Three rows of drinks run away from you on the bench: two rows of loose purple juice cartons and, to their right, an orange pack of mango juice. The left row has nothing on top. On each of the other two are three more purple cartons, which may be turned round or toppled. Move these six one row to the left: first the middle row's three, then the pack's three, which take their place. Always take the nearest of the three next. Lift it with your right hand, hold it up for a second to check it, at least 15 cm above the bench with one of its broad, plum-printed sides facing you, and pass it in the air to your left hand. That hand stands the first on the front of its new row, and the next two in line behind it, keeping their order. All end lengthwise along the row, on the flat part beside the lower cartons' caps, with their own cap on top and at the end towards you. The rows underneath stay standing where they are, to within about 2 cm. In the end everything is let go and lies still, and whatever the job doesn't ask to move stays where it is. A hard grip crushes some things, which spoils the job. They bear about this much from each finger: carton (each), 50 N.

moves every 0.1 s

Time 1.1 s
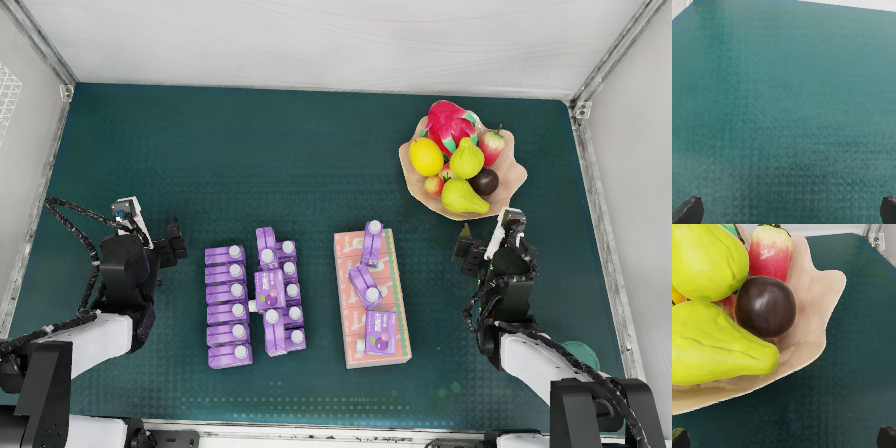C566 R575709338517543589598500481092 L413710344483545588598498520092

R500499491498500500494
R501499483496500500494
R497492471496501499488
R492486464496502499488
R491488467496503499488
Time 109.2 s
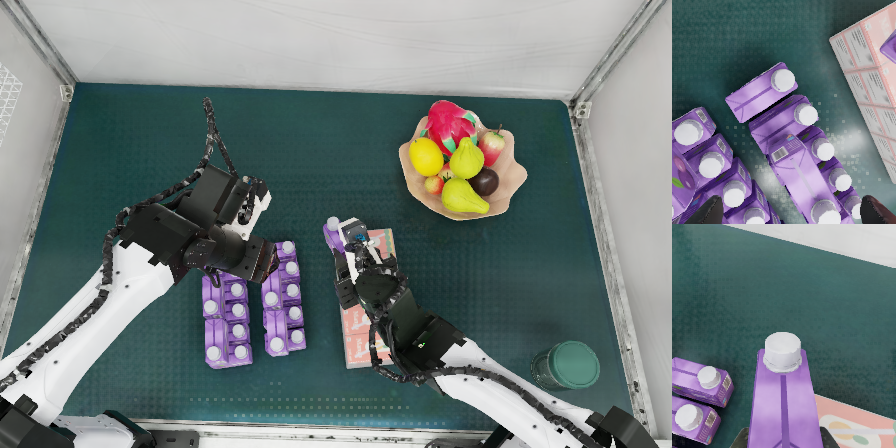C566 R505691324458546578588500548029 L470688319534591522588477459071

R479476488492471502500 L508479508513529484500
R479474487492471503500 L508478508513529484500
R479473486493471503500 L507478507514529483500
R480475486492471503500 L507477506514529483500
R480479486491471502500 L507476506514529483500
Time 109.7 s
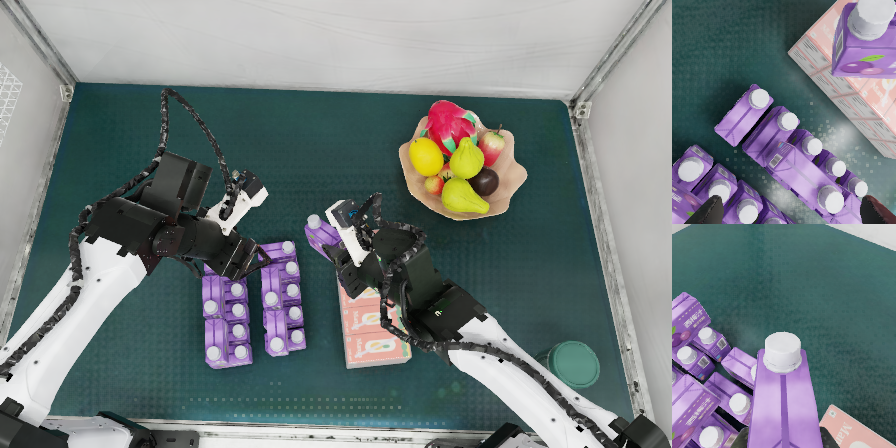C566 R500684324436552556570509571029 L469682321553583518569470435071

R481484486490471501500 L507475505514529482500
R482486484490470501500 L507473505514529482500
R484485483489470501500 L506473505514529482500
R484484482489470501500 L506475505513529482500
R485484480489471501500 L505477503511528482500
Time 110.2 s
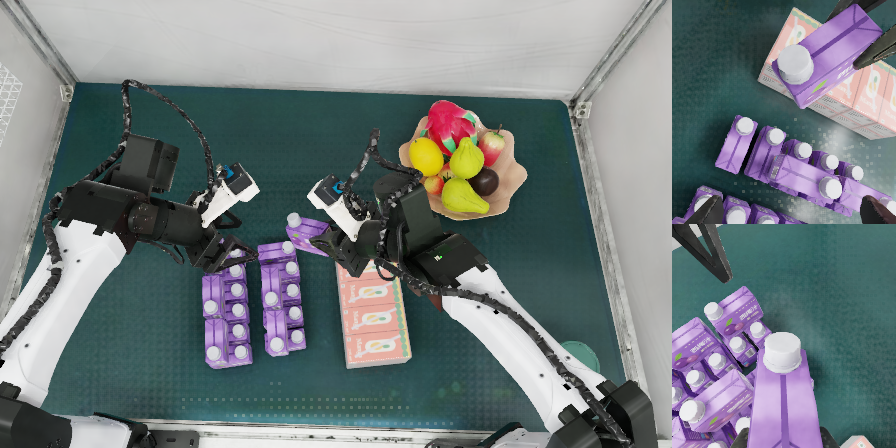C566 R494679325423557528545518587029 L468675322570571510542470414071

R486484479488471501500 L504476503511528482500
R487485478487471501500 L503475502511527482500
R488484481488474501500 L502476502510524482500
R489485481489476501500 L502478503508521483500
R493488481491482502500 L503483503506516486500
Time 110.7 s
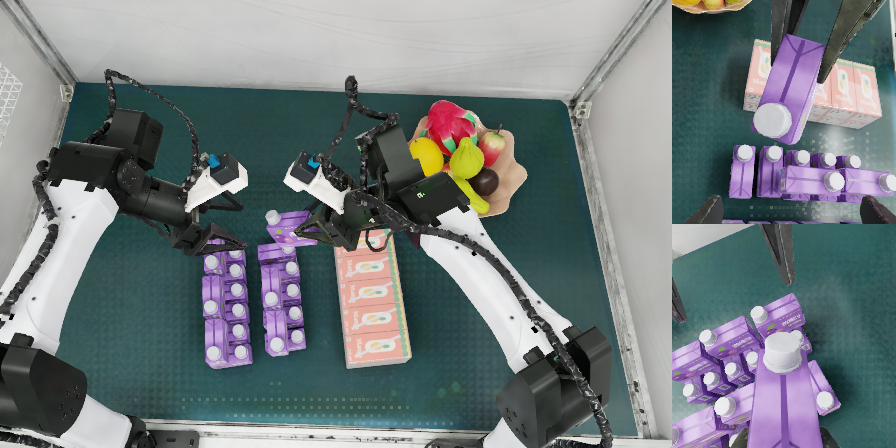C566 R487673326419559501520526595029 L467669325579561497515476404071

R496490482492487502500 L503486503504511488500
R499491484493491502500 L503489503502508489500
R498490488494492503500 L502489506502505490500
R498490490495494503500 L502491507501503491500
R499493488495495503500 L503493505500502491500
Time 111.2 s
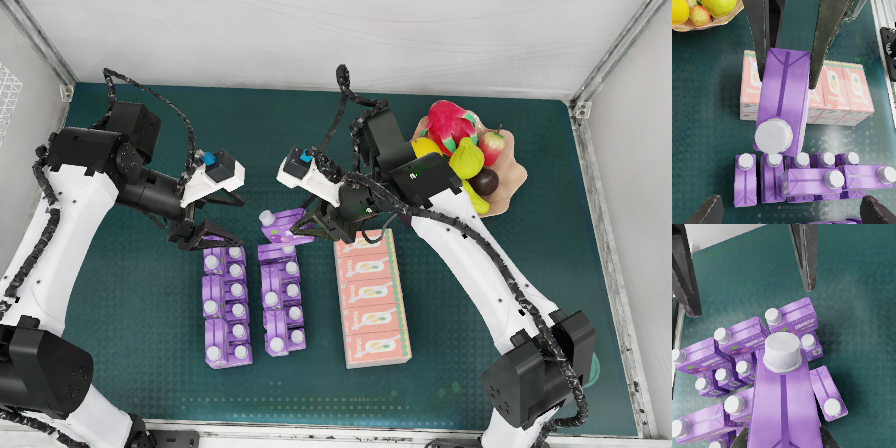C566 R486672326419559494513528595029 L467667325581558493506479402071

R500494487495496502500 L503493505500502492500
R500493488495496503500 L503493506500501492500
R500493488495497503500 L503494506500501492500
R499493489495497503500 L503495505499501493500
R499493491496498502500 L503495503499501494500
